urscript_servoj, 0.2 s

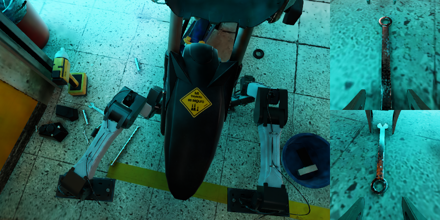R joints -2 179 119 -42 -52 -108, 424 -192 39, -10 79 -60, 99 16 4, 54. L joints -28 174 92 25 38 42, 387 -9 16, 10 -75 -65, -99 -14 1, 60. Camera 57 -8 1165, 28 5 -96, 7 -100 -3
servoj([-0.0289, 3.1319, 2.0747, -0.7281, -0.9057, -1.8878]) # right
rq_move(105) # right
servoj([-0.4814, 3.0361, 1.6120, 0.4351, 0.6680, 0.7379]) # left
rq_move(89) # left

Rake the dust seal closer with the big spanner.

servoj([0.0396, 3.1471, 2.0278, -0.6117, -0.9266, -1.7521]) # right
rq_move(107) # right
servoj([-0.4783, 2.9655, 1.5729, 0.4309, 0.6592, 0.7362]) # left
rq_move(90) # left
